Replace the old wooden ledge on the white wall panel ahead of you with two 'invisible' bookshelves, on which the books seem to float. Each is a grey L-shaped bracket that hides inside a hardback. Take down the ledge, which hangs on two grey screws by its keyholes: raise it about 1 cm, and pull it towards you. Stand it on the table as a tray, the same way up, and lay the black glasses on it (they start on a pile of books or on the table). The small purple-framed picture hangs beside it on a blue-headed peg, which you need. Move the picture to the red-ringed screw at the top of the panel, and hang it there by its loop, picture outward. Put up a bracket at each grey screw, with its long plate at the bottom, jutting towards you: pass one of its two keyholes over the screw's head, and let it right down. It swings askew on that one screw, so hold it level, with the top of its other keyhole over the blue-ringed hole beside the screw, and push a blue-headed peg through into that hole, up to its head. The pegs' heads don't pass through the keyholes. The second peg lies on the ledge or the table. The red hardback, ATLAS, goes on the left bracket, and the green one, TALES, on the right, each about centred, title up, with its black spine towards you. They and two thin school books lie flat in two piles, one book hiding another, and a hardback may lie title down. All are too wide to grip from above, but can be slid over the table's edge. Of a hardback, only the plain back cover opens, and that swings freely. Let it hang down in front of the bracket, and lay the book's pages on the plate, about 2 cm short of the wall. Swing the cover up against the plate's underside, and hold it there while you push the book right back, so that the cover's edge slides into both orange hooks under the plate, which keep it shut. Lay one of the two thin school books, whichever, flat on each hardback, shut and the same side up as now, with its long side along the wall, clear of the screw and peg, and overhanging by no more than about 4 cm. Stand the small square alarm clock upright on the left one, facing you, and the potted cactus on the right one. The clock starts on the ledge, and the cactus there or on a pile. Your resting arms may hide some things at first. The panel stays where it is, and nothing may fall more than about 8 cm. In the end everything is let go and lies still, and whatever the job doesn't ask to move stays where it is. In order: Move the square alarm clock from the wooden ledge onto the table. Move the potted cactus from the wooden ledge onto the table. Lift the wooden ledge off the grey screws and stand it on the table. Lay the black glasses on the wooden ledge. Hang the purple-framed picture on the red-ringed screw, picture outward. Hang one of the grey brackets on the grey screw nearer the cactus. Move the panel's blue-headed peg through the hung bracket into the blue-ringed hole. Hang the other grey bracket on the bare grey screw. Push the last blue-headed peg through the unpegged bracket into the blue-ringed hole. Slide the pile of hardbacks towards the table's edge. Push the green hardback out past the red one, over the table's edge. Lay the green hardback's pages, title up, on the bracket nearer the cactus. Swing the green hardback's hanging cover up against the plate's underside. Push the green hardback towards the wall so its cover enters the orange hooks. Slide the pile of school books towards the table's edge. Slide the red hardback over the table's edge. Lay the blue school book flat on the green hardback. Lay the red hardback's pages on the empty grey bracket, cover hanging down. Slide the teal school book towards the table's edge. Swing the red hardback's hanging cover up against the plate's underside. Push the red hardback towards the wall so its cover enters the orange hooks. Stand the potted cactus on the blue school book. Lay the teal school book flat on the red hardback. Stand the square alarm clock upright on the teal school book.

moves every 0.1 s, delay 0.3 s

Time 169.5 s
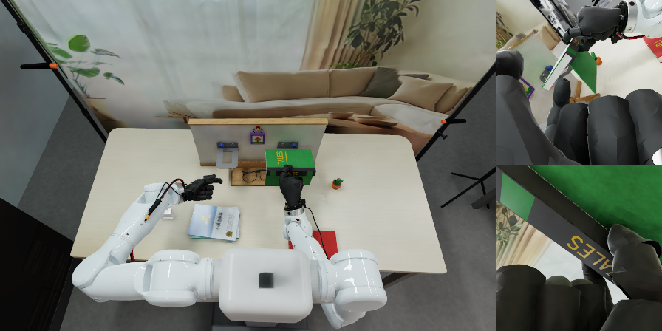C559 R539772404486534593491593465026e572765277 L467757386583457536546589502037e390727290

R501508500
R501510500
R501511500
R501512500
R501514500
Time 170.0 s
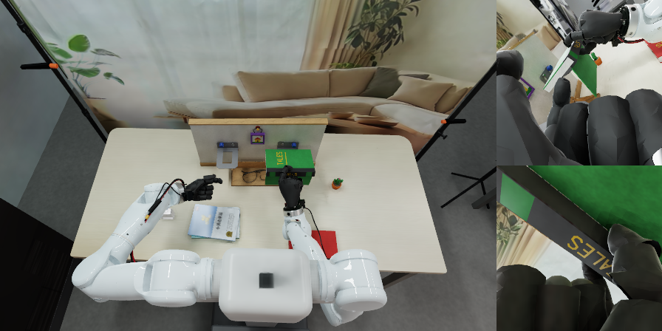C559 R538774404486531594491594467026e571766278 L467757386583457536546589502037e390727290

R501514500
R501512500497500500490e494500498
R501510500497500500490e495500498
R501510499497500501490
R501510499497500501490
